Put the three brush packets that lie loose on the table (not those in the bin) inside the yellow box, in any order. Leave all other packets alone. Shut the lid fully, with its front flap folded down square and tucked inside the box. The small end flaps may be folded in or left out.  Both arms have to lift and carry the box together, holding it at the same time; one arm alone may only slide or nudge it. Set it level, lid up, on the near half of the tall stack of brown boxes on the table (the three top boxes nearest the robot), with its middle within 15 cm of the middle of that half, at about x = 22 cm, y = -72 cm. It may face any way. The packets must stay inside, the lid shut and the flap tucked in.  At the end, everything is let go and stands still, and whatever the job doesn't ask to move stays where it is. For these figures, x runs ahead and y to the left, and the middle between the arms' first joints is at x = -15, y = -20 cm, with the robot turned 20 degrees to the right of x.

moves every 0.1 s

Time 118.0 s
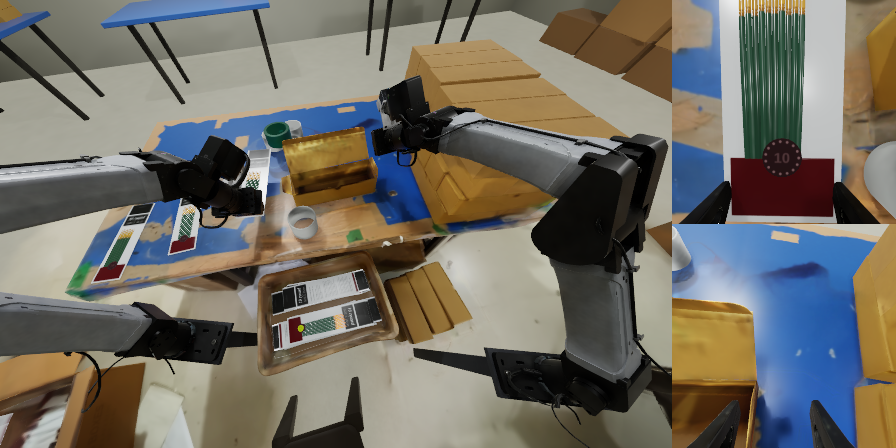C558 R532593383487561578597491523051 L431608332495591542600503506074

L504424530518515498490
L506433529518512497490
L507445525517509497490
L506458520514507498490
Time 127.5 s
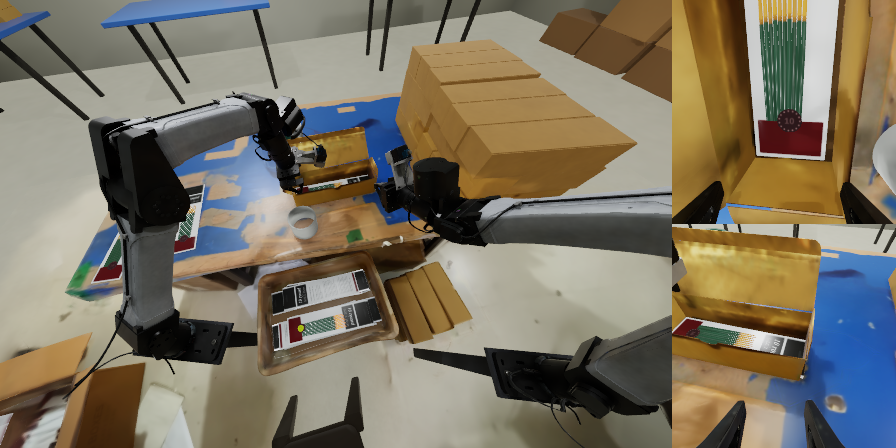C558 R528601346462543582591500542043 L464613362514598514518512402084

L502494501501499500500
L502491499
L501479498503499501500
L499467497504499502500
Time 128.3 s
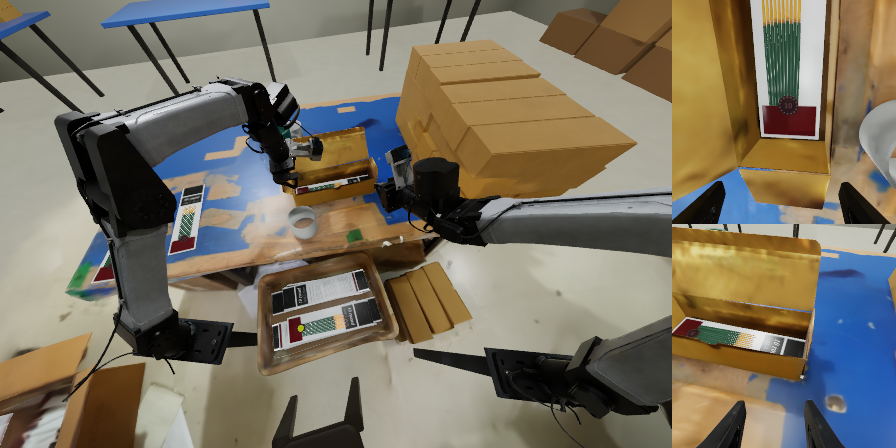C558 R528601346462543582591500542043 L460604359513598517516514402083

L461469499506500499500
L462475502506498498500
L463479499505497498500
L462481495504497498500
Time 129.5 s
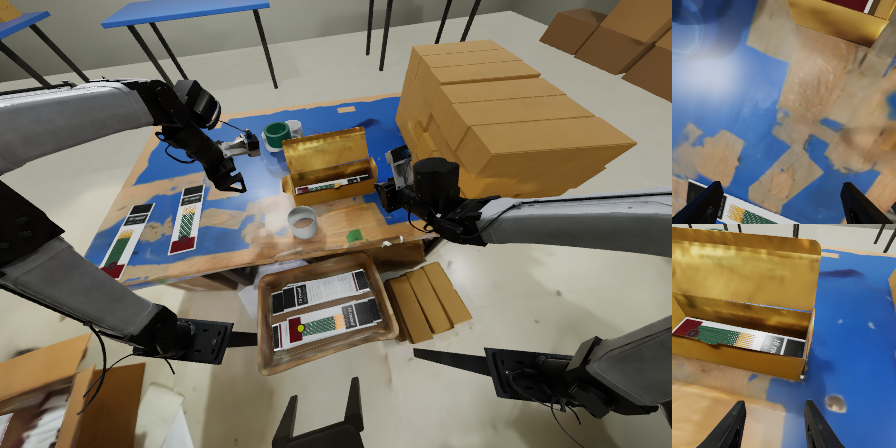C558 R528601346462542582591500542043 L422598350509597522554514417086

L463490491508471493500
L465492489508471494500
L466493488508471494500
L466494487508470494500
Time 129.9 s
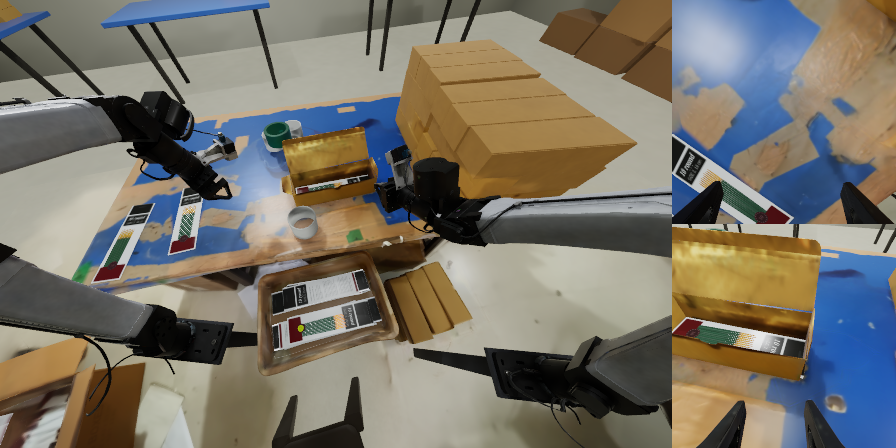C558 R528601346462542582591500542043 L410600343507596527575513435086

L466496486508470494500
L467498484508471494505
L468499483508471495505
L470500483508471495500
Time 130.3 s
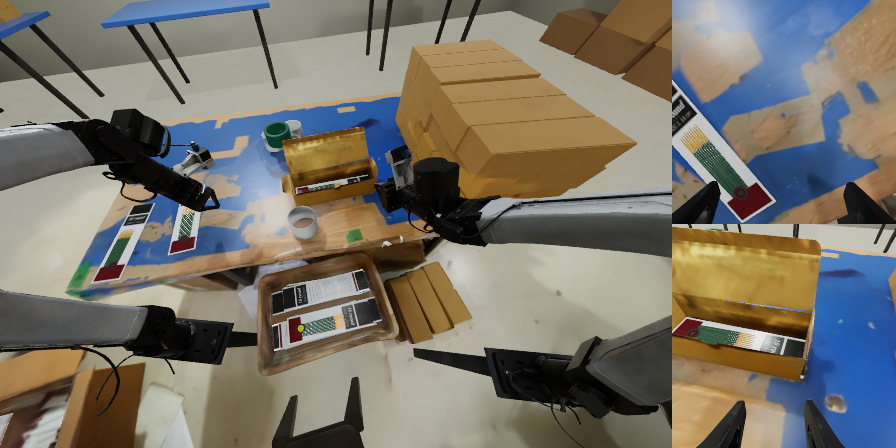C558 R528601346462542582591500542043 L400602335503595530591509460090

L471501483509471495500
L472503482509471495500
L473504481509471495500
L475505480509471496500
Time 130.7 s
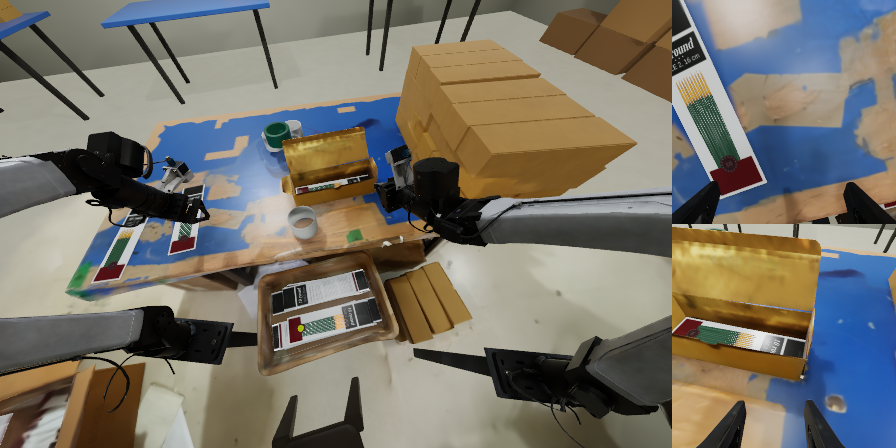C558 R528601346462542582591500542043 L392607325499594533599505487090

L476506480510471496500
L477507481510473496500
L476508483510474497500
L474513491509481498505
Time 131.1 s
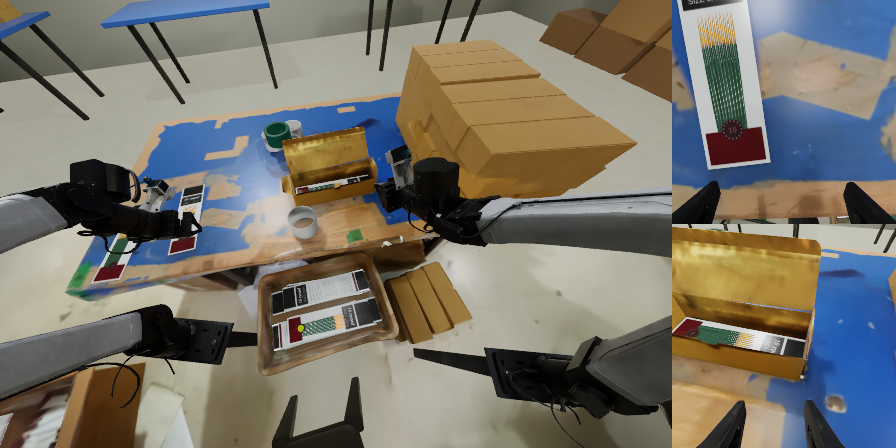C558 R528601346462542582591500542043 L386613315495593536599501513091

L473516498508487499505
L477512505507493500500
L479508509506497501500
L481506511505499502500
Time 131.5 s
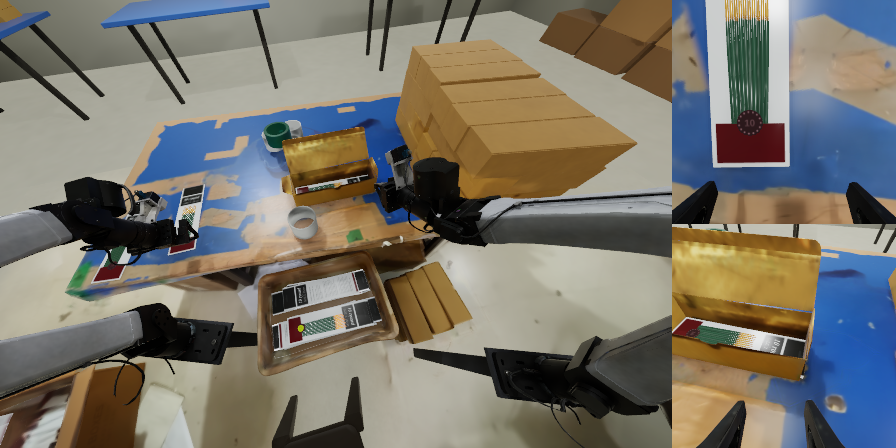C558 R528601346462542582591500542043 L379619313494593537597498523094

L481505509504500503500
L483505507503500503500
L485503506502501503500
L487502506502500503500
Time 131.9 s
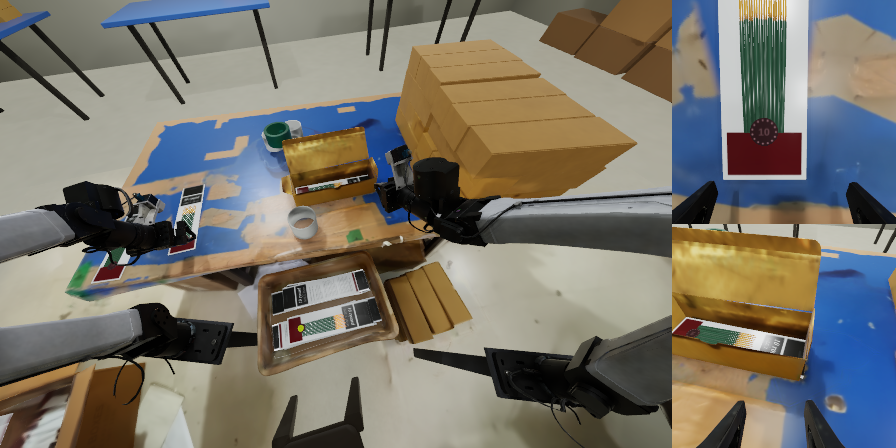C558 R528601346462542582591500542043 L376622314493593537597498523094

L490501505502500502500
L489500505503500502500
L488500505502500502500
L488501504
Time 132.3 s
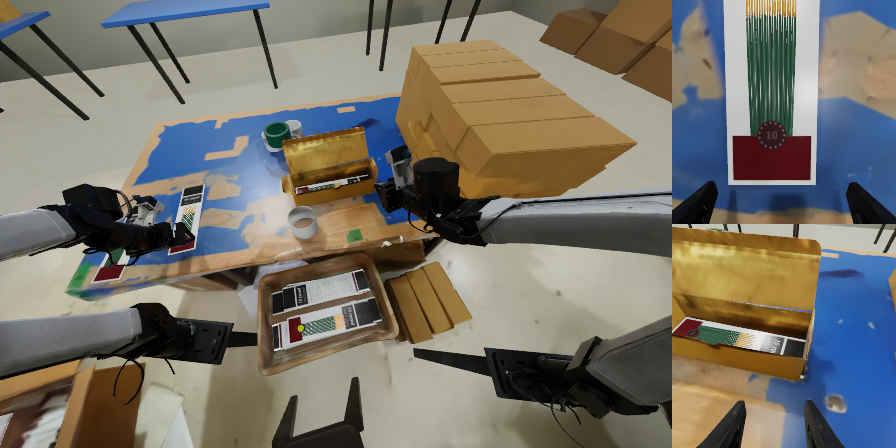C558 R528601346462542582591500542043 L374623314493593536597498523094

L490500505
L492497506502500503500
L493496506502500503500
L494495506503499502500
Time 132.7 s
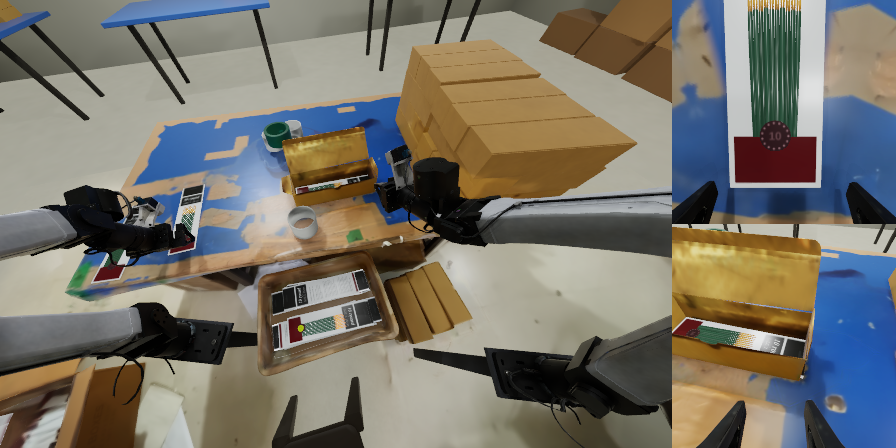C558 R528601346462542582591500542043 L373624314493593535597498523094

L494495506503499503500
L494495506503500503500
L494495505502500502500
L495496503
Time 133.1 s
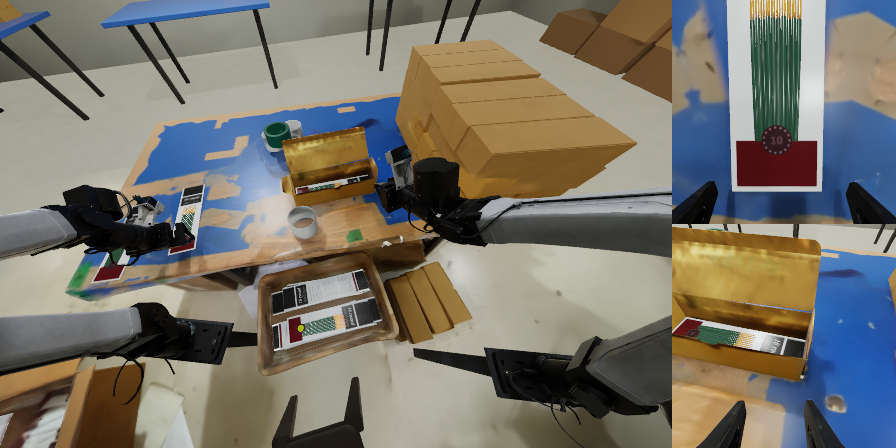C558 R528601346462542582591500542043 L372624314493593537597499523094

L496496502
L497497502
L497497503
L498497502
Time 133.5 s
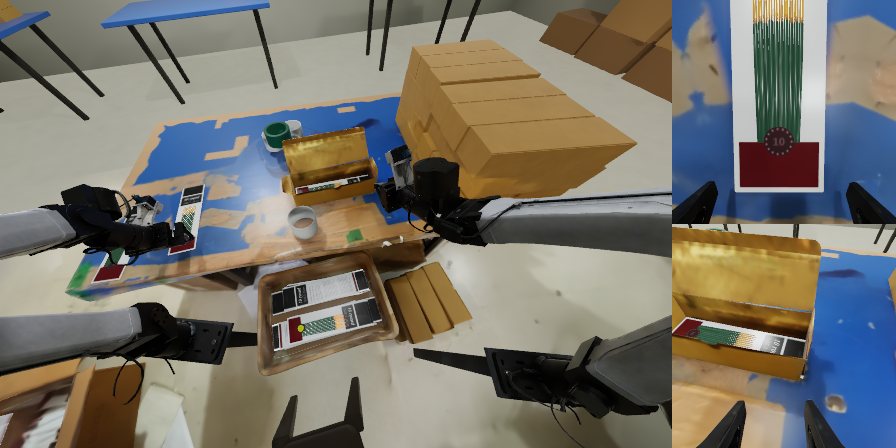C558 R528601346462542582591500542043 L372623315492592537597499523094

L498498501
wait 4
L499503501501500501500
L498506503
L497513503
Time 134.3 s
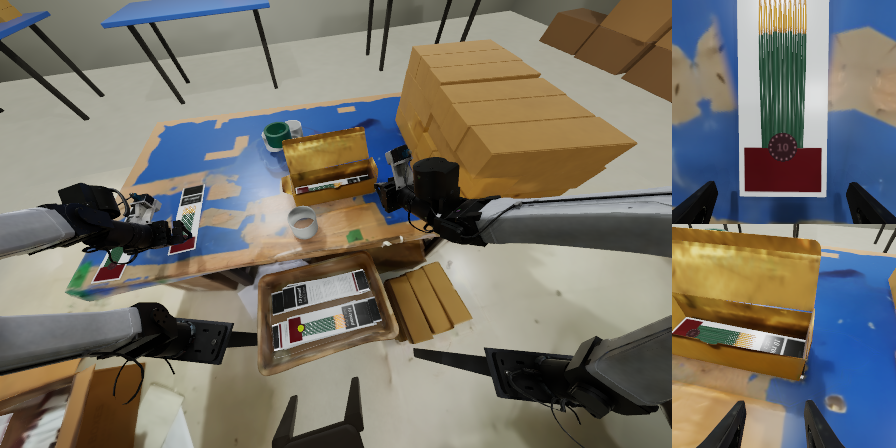C558 R528601346462542582591500542043 L371623316491592539597500523094

L498521500
L500524497
L503523495
L503519496
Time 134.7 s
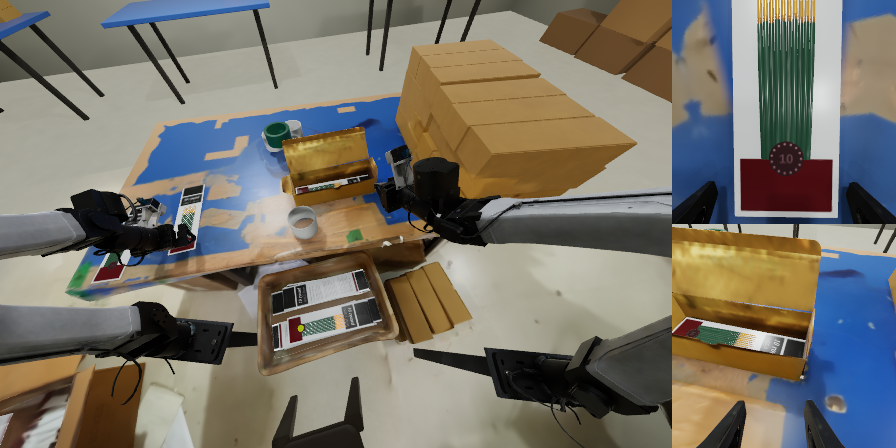C558 R528601346462542582591500542043 L370628316491592539597500523094

L503517496
L503515495499500499500
L504514494
L504511494
